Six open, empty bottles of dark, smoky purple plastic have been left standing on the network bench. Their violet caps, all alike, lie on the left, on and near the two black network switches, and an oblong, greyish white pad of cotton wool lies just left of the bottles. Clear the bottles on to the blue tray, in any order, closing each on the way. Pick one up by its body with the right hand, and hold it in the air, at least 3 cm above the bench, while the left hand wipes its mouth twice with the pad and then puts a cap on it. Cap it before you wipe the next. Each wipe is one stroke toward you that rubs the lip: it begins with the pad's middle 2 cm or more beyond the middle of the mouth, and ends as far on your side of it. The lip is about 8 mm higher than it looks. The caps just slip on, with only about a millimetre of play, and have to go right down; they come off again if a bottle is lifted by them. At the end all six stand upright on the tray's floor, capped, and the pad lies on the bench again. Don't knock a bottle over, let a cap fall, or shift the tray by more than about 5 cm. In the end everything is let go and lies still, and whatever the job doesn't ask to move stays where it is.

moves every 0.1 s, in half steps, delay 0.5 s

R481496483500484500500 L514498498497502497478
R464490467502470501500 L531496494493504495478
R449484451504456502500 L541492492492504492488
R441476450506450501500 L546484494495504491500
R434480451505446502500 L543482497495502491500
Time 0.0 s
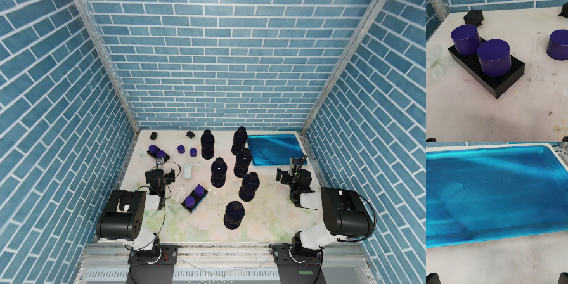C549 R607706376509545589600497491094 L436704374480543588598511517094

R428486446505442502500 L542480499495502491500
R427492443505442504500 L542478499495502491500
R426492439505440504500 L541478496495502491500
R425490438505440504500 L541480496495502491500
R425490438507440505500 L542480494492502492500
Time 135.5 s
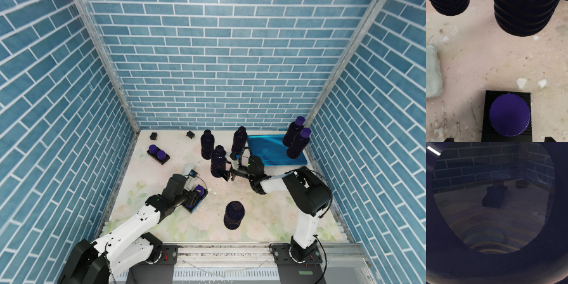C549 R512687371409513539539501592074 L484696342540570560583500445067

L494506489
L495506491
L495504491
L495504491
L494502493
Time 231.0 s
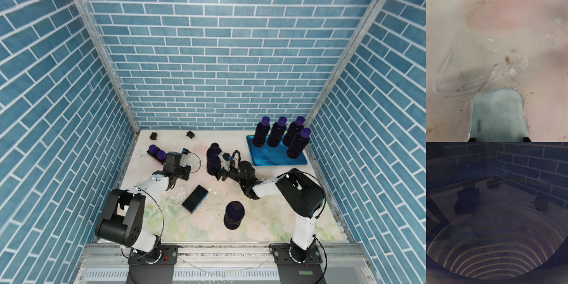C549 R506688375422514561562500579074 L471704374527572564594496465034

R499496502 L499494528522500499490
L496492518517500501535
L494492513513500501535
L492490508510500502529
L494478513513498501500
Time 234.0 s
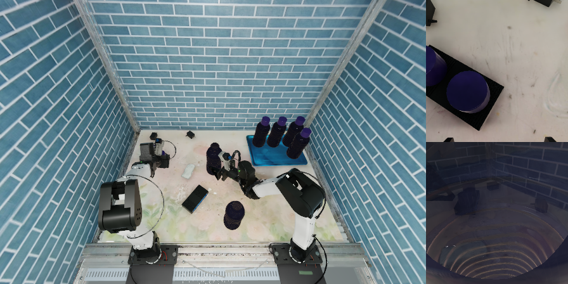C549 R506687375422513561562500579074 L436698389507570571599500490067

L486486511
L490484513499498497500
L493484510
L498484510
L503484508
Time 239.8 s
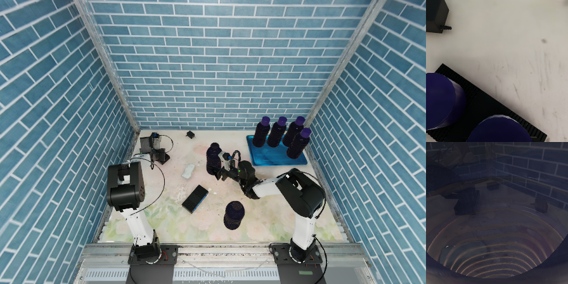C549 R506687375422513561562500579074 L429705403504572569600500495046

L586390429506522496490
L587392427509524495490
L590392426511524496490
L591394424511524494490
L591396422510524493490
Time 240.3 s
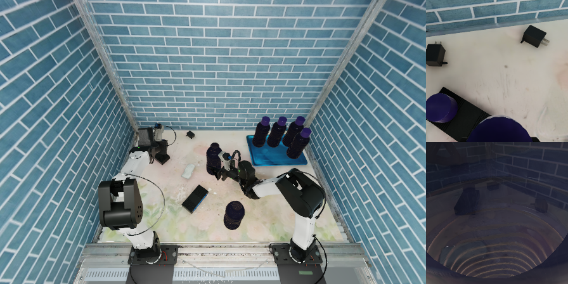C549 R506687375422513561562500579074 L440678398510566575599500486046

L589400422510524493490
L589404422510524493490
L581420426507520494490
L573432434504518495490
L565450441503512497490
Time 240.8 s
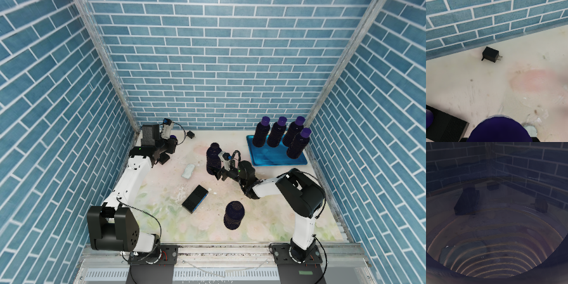C549 R506687375422513561562500579074 L458658386524558578595500470046

L563462447503508497490
L559482456
L547492468
L534498478502494501490
L514498489502492501490
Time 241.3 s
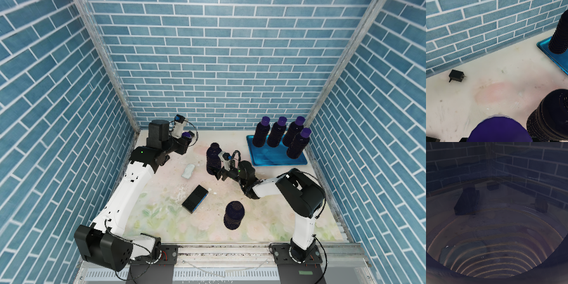C549 R506687375422513561562500579074 L478641375540551576589499454046

L510502493503492499490
L511504496503492499490
L515506496503494499490
L515510496
L512514499
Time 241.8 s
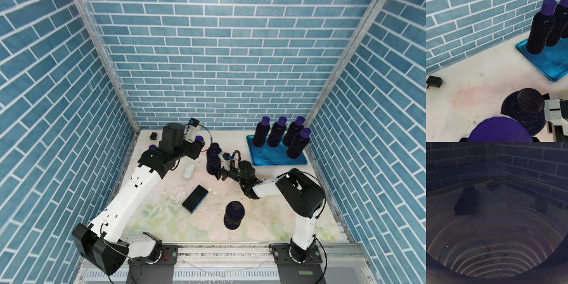C549 R506687375422513561562500579074 L491640369544551574586499449046

L512516499
L512516499
L512516499
L506514501
L502512501
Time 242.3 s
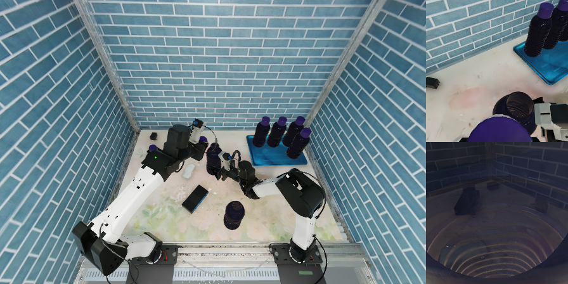C549 R506687375422513561562500579074 L495639367544550575587499450046

L497510501
L497510501
L498510499
L498510499
L498508499
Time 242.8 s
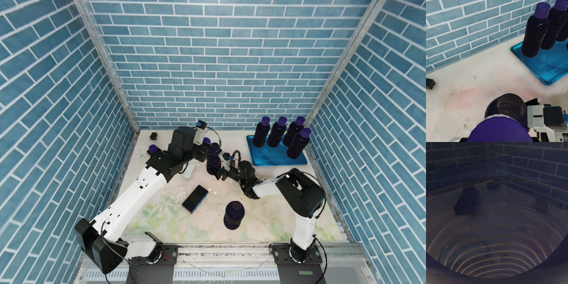C549 R506687375422513561562500579074 L498640367544550575587498450046

L498504499
hold
L499496497
L499496497
L499496497
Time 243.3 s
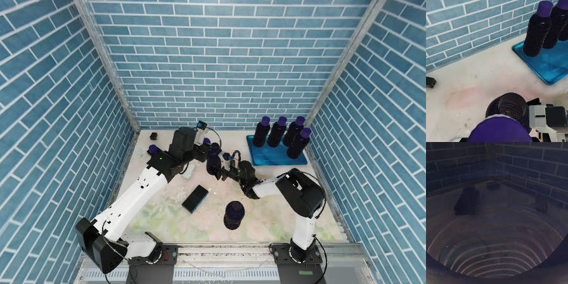C549 R506687375422513561562500579074 L498641367543550575587499451046

L499496497
L499496497
L499496497
L499496497
L499496497
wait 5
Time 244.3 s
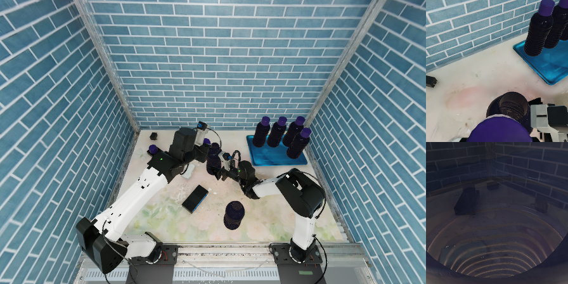C549 R506687375422513561562500579074 L498642367542550576588499452046

L515510511
L530518522
L537526530
L538536537
L530532531
L524524524
L518520519
L514522517
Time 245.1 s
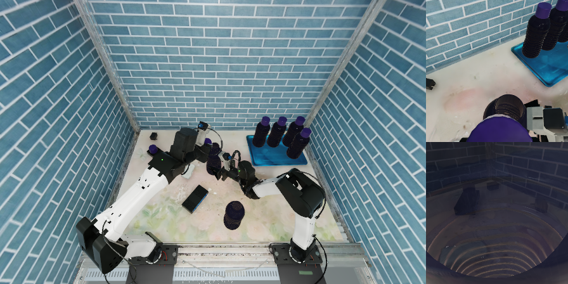C549 R506687375422513561562500579074 L500642368543549575587499451046

L512522518
L512522518
L513520519
L513518519
L513516521
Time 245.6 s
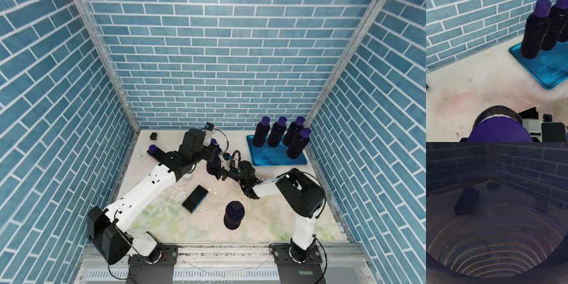C549 R506687375422513561562500579074 L505646371543549575587499451046

L513512521
L511508520
L511506520
R499496497 L511506520494500504490
R497496497 L511508520490500509490
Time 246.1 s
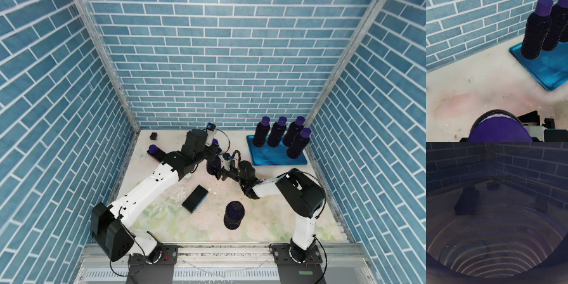C549 R506687375422513561562500579074 L506648373543550575587499451046

R497496497 L508510517484500511490
R497496497 L502512510481500513490
R495496496 L501514507479500513490
R495496496 L499514506477500512490
R495496496 L499516506477500512490
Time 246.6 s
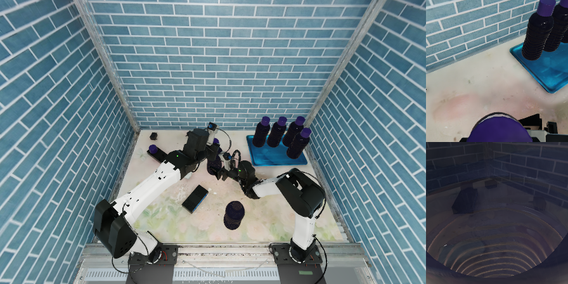C549 R507688376423514562563501578074 L507649375542550576588499452046

R497496497 L500518504477500512490
R497498497 L502518501477502512490
R497498497 L500518500478502510490
R497500497 L497520497481502509490
R497500497 L497522497482500507490
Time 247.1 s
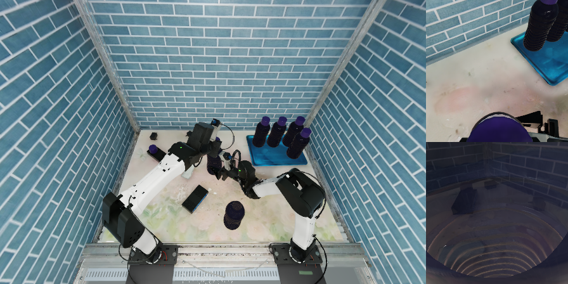C549 R507688376423514562563501578074 L508649376539559571588500452046

L497526497484500506490
L497530497487500505490
L499534497489502504490
L498538499489502504490
L498542499489502504490
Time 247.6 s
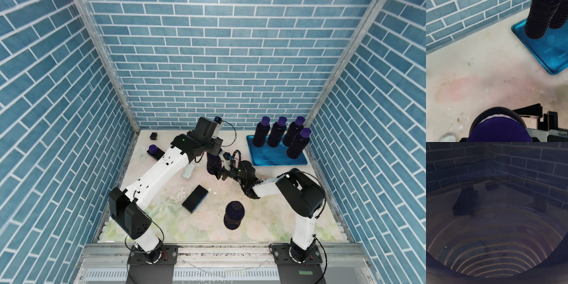C549 R506687375422513561562500578074 L508649376535567565588501452046

L500540500492502503490
R503502503 L501532503493502501490
R505502504 L503524503
R505502504 L503516503
R505502504 L503516503
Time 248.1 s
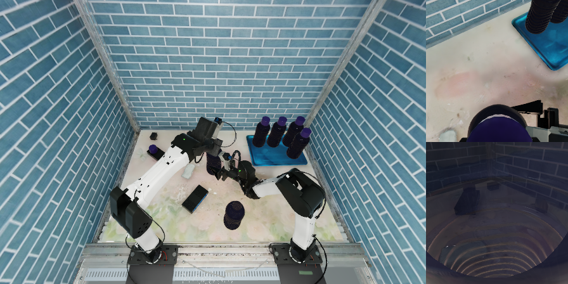C549 R506687375422513561561500579074 L508651375534570563588501452046

R505502504 L503514503
R505502504 L503516503
R504502502 L503514503
R504502502 L503514503
R504502502 L503514503
L501514503
L502510501
L500506500
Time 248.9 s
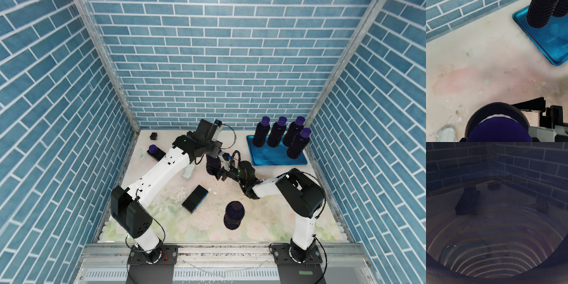C549 R506687375422513561561500579074 L508654375534571562588501452046

hold
hold
L500500500500500500514
L500496500500500500514
L496484494500500500512
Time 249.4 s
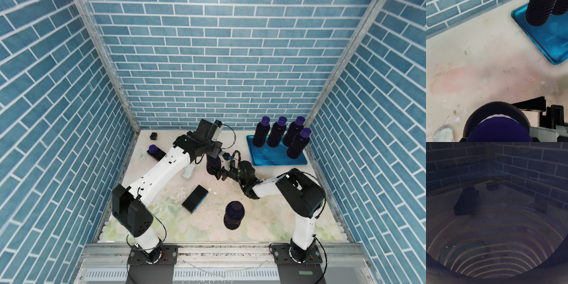C549 R506687375422513561562500579073 L508656376534572561587499451046

L493470490
L489454486
L486442483
R519498506500508500490 L482444477502498501514
R537498514500516500490 L477454468501498503514
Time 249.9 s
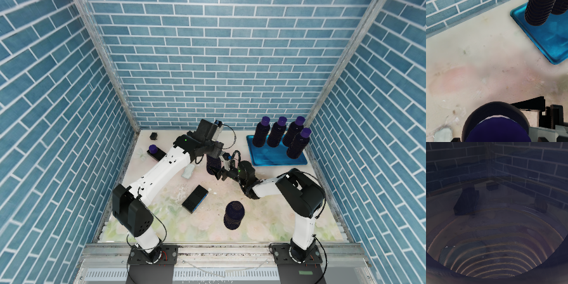C549 R506687375422513561562500579073 L508656376535572560587499451058

R564496524500526500490 L466464459501498503508
R583484535504536502490 L455460449
R595476542505542504490 L445466447507496499500
R595474542505544504490 L439482449505496498500
R596478540505544504490 L443504461505496498500
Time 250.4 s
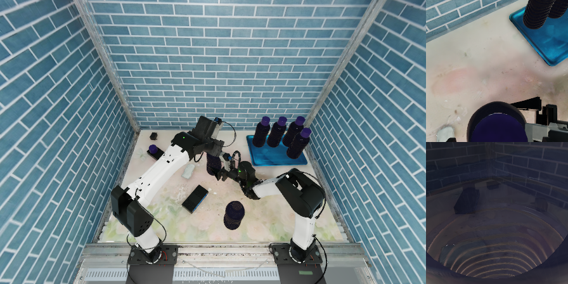C549 R507689374422514561562500579073 L508652375535572560587499451067

R597480539503544503490 L446512478507496499500
R599480537503546503490 L453514488510498498500
R599480537503546503490 L459510493512498497500
R600482536505546502490 L462508496516498494500
R603486535504546502490 L465508500516498494500
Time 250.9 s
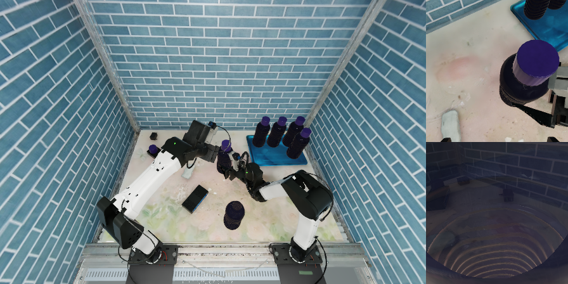C549 R522689379436516575576500565073 L501651366534573559587499451071

R604488533504546502490 L466508502516500494500
R604484533503546503490 L469508506516500494500
R603482530503544503490 L471510507515500496500
R603484530504544502490 L473512508515500496500
R604488527504544502490 L472512509517500497500
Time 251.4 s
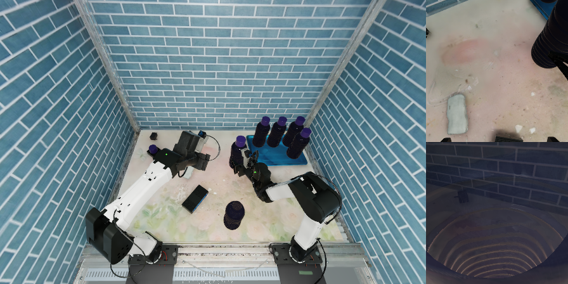C549 R539688385457515589590499543073 L492661363532574560589499454071

R603492524502546501490 L472512509517498497500
R604494522502546501490 L472512509517498497500
R604494522502546501490 L473510512518500495500
R604496522501546503490 L473510512518500495500
R604498522501546503490 L473510512517500497500
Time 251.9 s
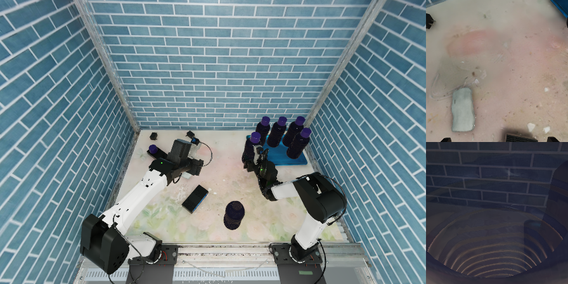C549 R558687391481514597598498519073 L485671363531573561590498456071

R602500528502546501490 L475510511517500497500
R598504535502544501490 L475510513517500497500
R595512542500542500490 L473512512517500497500
R593514546499542502490 L473512512517500497500
R589520550499538502490 L475512513517500497500
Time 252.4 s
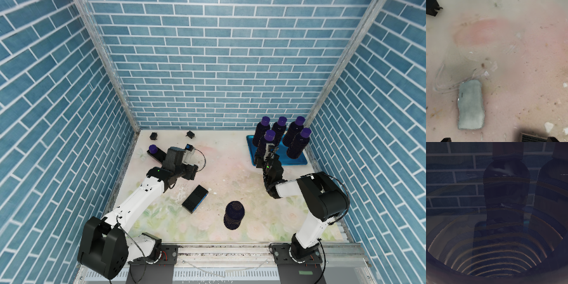C549 R577687394507514599600498493073 L478681364530571563591498459071

R579526548497536501490 L477510512519500497500
R558530537496526500490 L485498513517500497500
R540540524494520499490 L487498514516500498500
R528544517494514499490 L489494515516500498500
R526546516496514500490 L486502511513500499500
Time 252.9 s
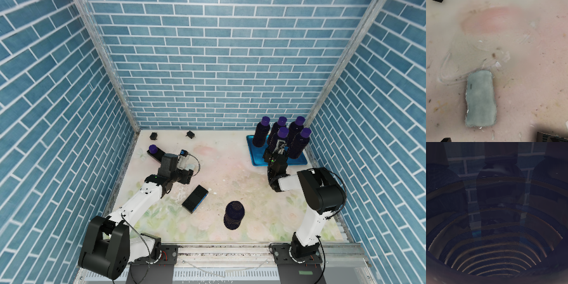C549 R594687401531512594595499469073 L472691364530570565592497461071

R524538515498512499490 L487504510509502500500
R518524513502510501490 L489502510509502500500
R515514511504508502490 L491500509508502501500
R512510508504508502490 L492502508508502501500
R512512508504508502490 L490502507508500501500
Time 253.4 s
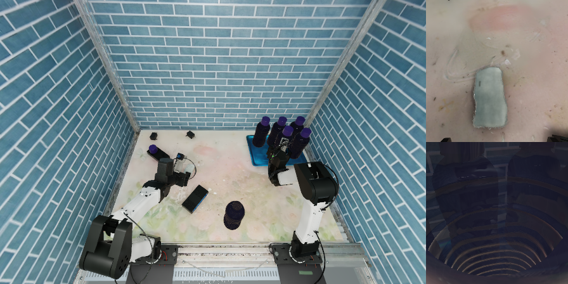C549 R603693407542513590591498458073 L468695365530566569593498462071

R512516508502508501490 L489504506508500501500
R512520508502506501490 L490502507506500501500
R510514507502506501490 L492498508506500501500
R510508507502506501490 L497492507506502501500
R510504507502506501490 L499490506506502501500
